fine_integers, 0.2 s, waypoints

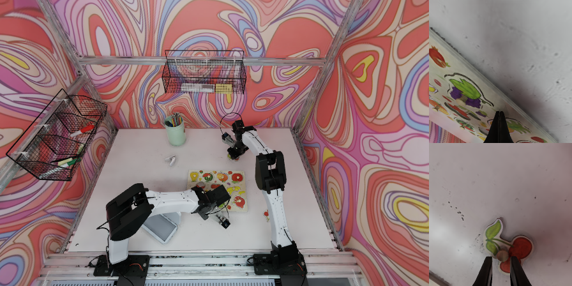R 514 -163 25, 18 16 -97, 64 -77 0, 20. L 233 -35 23, 38 -10 -92, -60 73 -32, 0. Camera -127 -48 895, 65 -1 -76, -1 -100 0
51424,-16313,2527,-28521,-10378,-3437,2044,23283,-3506,2318,-9905,26145,-3285,0

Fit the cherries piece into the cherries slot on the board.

51224,-16311,-673,-28541,-10349,-2857,1696,23080,-3504,2117,-9869,26292,-3202,0
